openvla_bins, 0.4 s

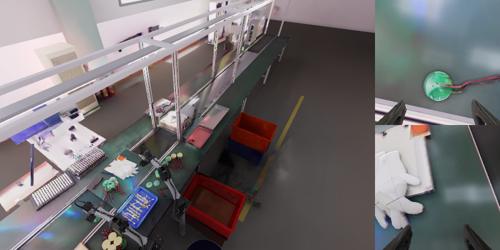R -496 417 1951, -67 33 66, 56 -35 75, 65. L -820 788 1547, -43 54 72, 35 -64 69, 83. Camera 1705, 0 -74 -68

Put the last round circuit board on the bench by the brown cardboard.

128 127 127 129 128 128 178 129 128 128 128 128 128 229
